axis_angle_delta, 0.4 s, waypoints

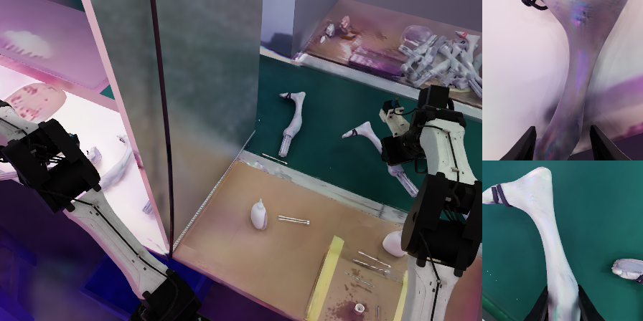R 574 -49 53, 36 28 -89, 66 -75 3, 27. L 155 684 24, 27 9 -96, -56 -79 -23, 57. Camera -161 -20 809, 56 29 -77, 46 -89 0

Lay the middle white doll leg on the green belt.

right position: 0.3 -0.3 -4.1; rotation: 0.39 0.33 0.86 3.1; gripper: 0.0
left position: 0.0 0.0 0.0; gripper: 5.7
